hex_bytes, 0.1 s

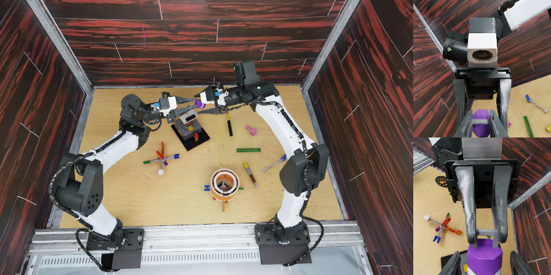R -16 614 486, -94 35 -1, -19 -47 86, 52. L -35 585 466, 98 -15 14, 20 48 -85, 21. Camera 936, 1 86 50, 100 -1 0

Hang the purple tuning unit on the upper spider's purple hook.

8008008008008008007AE8017FC80A800800800FFF
